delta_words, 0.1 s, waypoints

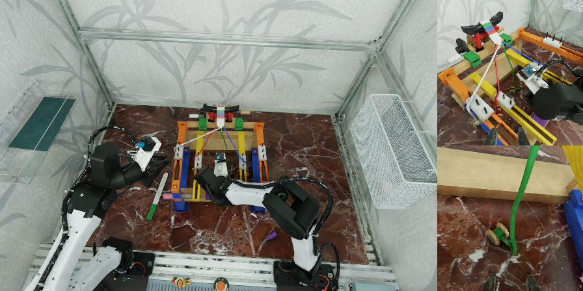R 29 906 499, 15 59 79, 98 -17 -7, 25. L -161 669 412, 70 37 61, 66 1 -75, 16. Camera 967, 0 82 57, 100 0 0

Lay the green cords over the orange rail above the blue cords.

R right 4 down 4 away 9 tipaway 1 tipright 2 open 1 L tipaway 0 open 1
